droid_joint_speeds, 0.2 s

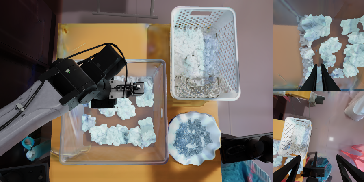R joints -13 76 98 -83 -6 -12, 278 -448 319, 47 1 -88, 1 -100 0, 92. L joints -54 120 99 -61 9 41, 240 39 89, -4 -20 -98, -99 11 1, 12. Camera 165 -30 651, 13 -1 -99, -13 -99 0

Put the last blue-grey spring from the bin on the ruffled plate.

[0.00, 0.00, 0.00, 0.00, 0.00, 0.00, 0.00, -0.18, 0.30, 0.23, 0.10, -0.28, -0.70, 0.87]
